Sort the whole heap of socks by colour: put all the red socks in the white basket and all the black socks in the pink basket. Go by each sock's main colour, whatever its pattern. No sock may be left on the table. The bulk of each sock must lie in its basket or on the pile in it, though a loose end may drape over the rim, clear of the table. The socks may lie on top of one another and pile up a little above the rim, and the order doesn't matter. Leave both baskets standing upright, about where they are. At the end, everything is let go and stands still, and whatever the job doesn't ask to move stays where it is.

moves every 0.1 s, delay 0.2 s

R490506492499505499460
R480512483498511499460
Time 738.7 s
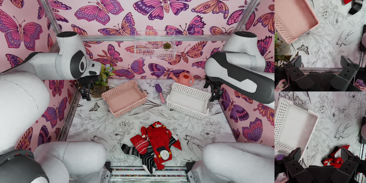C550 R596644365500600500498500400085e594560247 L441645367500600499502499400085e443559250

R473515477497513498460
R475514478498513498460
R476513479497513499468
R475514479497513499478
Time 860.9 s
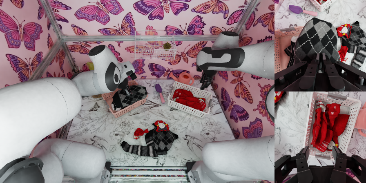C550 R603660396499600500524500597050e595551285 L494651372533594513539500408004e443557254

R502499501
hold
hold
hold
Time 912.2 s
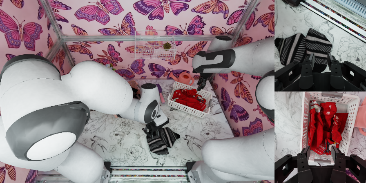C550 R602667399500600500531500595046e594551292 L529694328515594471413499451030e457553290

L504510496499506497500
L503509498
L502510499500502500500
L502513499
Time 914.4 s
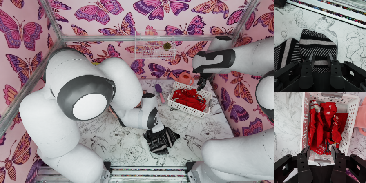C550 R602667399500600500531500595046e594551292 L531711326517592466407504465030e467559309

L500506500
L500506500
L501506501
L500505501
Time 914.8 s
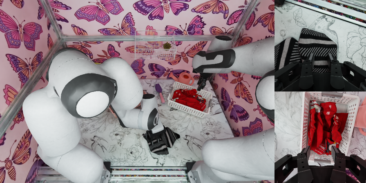C550 R602667399500600500531500595046e594551292 L531713326517593466407504465030e468560311

L500506500
L500500500
hold
L500499500
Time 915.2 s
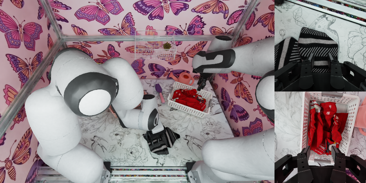C550 R602667399500600500531500595046e594551292 L531714326517592466406504465030e468560312

hold
L500500499500500500470
L499501499500500500470
L499501499500500500474
L498502499500500500483
L499502499500500500492
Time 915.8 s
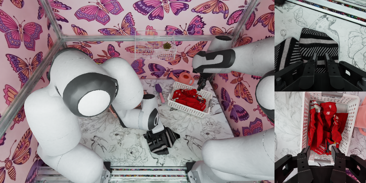C550 R602667399500600500531500595046e594551292 L531713326517592466406504465012e468560311

L499500499500500500495
L499500499500500500495
L499499499500500500495
L499487499
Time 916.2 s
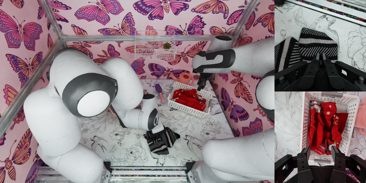C550 R602667399500600500531500595046e594551292 L531713326517593466407504465005e467560310

L499475500
L493462503499495501496
L488458506499490501496
L480461511499487501496
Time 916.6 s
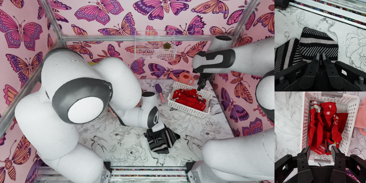C550 R602667399500600500531500595046e594551292 L531706327518593467407504463004e464557304

L477464514499486501496
L473469517499487501496
L472471518499487501496
L471473518499487501496
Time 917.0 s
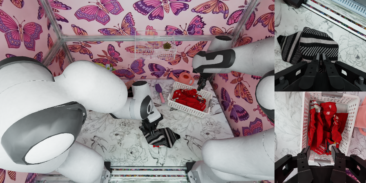C550 R602667399500600500531500595046e594551292 L523690333522593470416503446004e454552285

L470473519499487501496
L470473520499486501496
L471473519499486501496
L471472518500487501496
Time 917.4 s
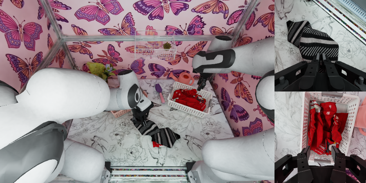C550 R602667399500600500531500595046e594551292 L511679342528593474429502430004e448552272

L471473518499487501496
L470472519499487501496
L471473520499487501496
L472472520499487501496
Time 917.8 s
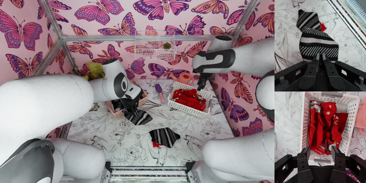C550 R602667399500600500531500595046e594551292 L499667350531593480445501417004e445554262

L472472519499487501496
L483483511499492501496
L495495501
L503503496
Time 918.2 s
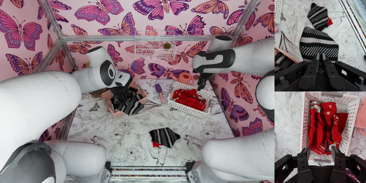C550 R602667399500600500531500595046e594551292 L488656359534593486461500408004e445556258

hold
hold
hold
hold
